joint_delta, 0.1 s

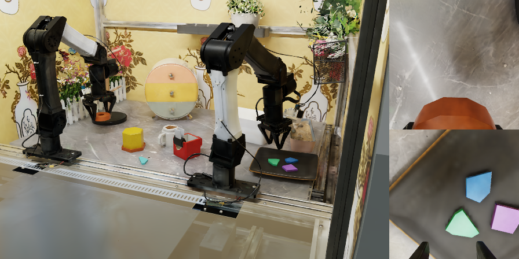R joints -21 81 50 -50 1 18, 240 -404 78, 13 -9 -99, -62 -78 -1, 47. L joints -5 90 60 -60 0 -76, 264 285 84, 0 0 -100, 95 -30 0, 68. Camera -887 -568 528, 87 34 -34, 37 -93 0

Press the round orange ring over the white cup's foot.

R455498497545505446501 L500500500500500500489
